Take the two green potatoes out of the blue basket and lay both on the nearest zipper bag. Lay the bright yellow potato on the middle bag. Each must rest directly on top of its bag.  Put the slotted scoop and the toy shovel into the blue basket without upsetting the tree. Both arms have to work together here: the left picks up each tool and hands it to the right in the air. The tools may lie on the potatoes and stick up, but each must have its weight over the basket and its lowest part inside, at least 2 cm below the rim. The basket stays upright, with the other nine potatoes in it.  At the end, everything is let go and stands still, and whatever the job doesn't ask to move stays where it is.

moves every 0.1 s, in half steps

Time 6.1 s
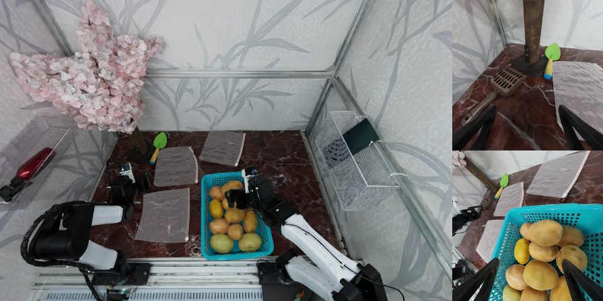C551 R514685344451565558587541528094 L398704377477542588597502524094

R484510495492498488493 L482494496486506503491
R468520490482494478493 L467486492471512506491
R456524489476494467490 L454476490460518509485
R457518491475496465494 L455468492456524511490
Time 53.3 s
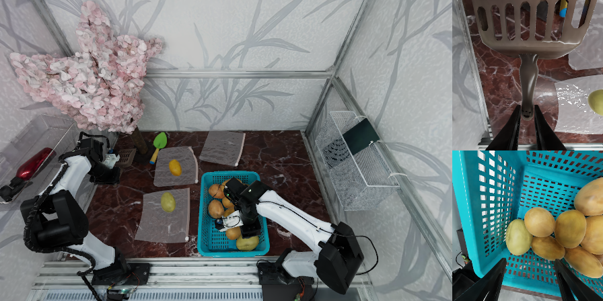C551 R522697313497600495477505597072 L384696363500598521600501498019

R521508467494494501500
R521508467494494501500
R519508468494494501500
R519508468493496499500
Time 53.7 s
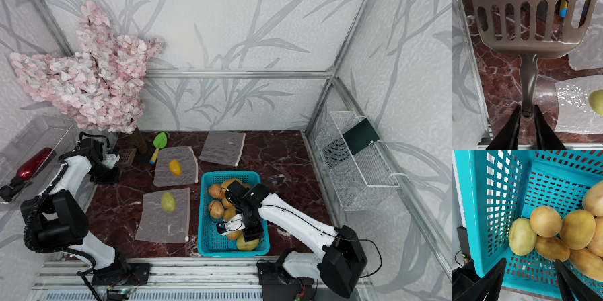C551 R524698311497600494474505596072 L384696363500598521600501498019

R518506473493498499500
R513504478494498501500
R511502478
R511502478
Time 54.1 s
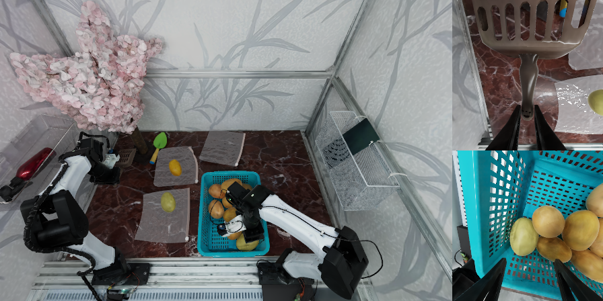C551 R524698311497600494472505596072 L384696363500598521600501498019

R512502480
R512502480
R512502480494500501500
R512502480494502501500
R512502480494502501500
R512502480494502501500
R512502480494502501500
R512502480493502499500
R511500483
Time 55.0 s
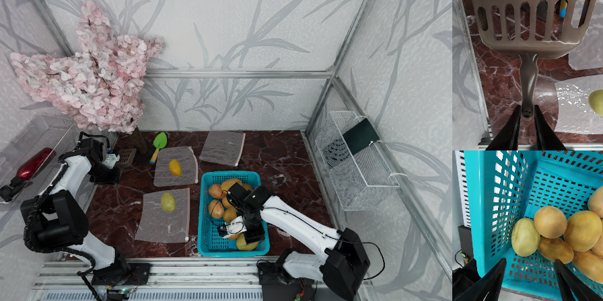C551 R524698310496600494472505596072 L384696363500598521600501498019

R509500486
R510500488
R510500488
R510500488
R511500490
R511500490
R511500490
R508500489
R508500489
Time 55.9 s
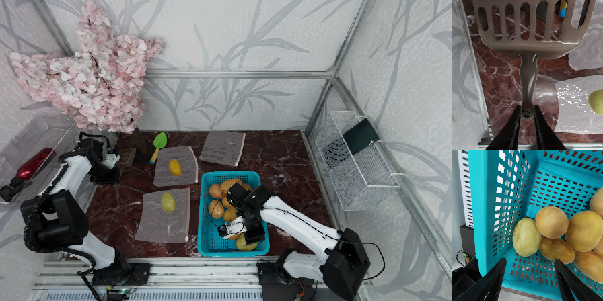C551 R525698309497600493472506596072 L384696363500598521600501498019

R509500491
R507500492
R507500492
R505500493
R506500495
R506502495
R506500495
R505500493
R505500493
R506500495
R506500495
R507530492500514500500
R507560492502524499500
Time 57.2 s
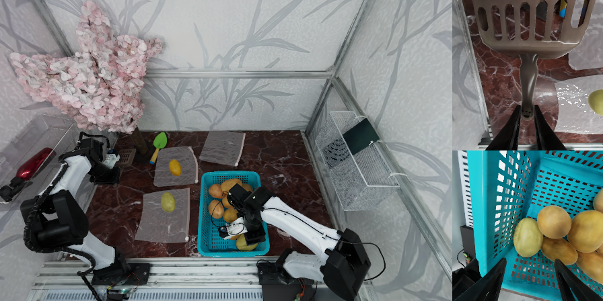C551 R526701308497600492474507596072 L384696363500598521600501498019

R505574493504532500500
R495576503506530504500
R486574512510526506500
R485568514510520506500
